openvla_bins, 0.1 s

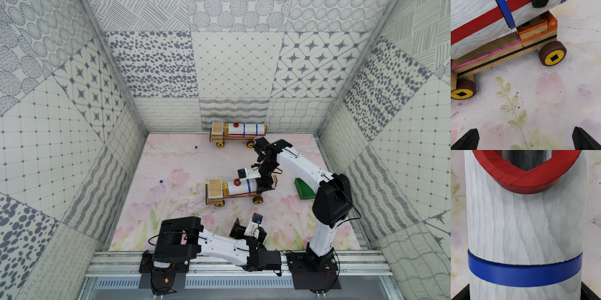R 142 159 846, -27 69 67, -14 -72 68, 76. L 93 316 776, 7 -32 94, 95 30 4, 86. Camera 894, 0 -63 -78

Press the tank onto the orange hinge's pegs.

128 129 129 128 128 128 100 128 128 128 128 128 128 255
